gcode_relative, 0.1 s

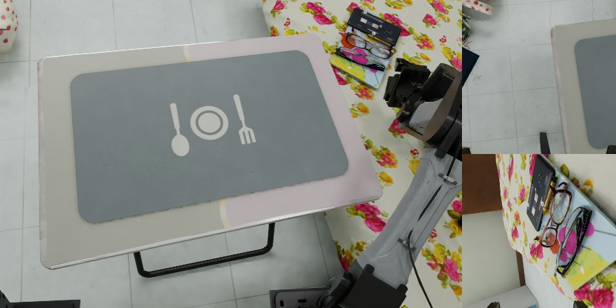R 542 -533 -81, 89 -9 -45, -45 4 -89, 49. L 277 307 305, 48 -1 -88, 3 -100 3, 92. Camera -9 0 714, 38 -13 -92, -5 -99 12

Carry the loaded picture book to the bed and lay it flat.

T1 G91 G1 X0.0 Y0.0 Z0.0 A0.0 B0.0 C0.0 S49.7
